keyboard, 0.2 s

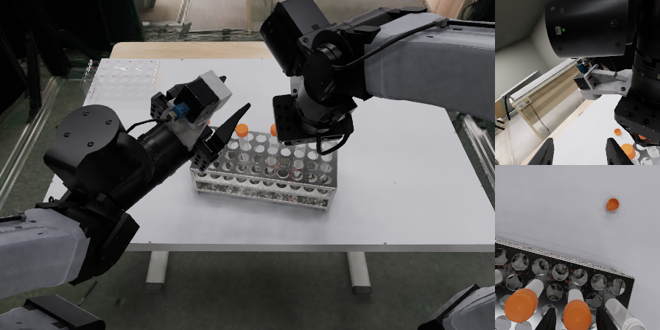R 88 418 368, 0 90 43, 99 -5 10, 34. L -23 318 341, 69 -9 72, 67 46 -59, 45. Camera 549, 0 81 59, 100 0 0

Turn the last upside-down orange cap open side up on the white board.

R> r3 w1
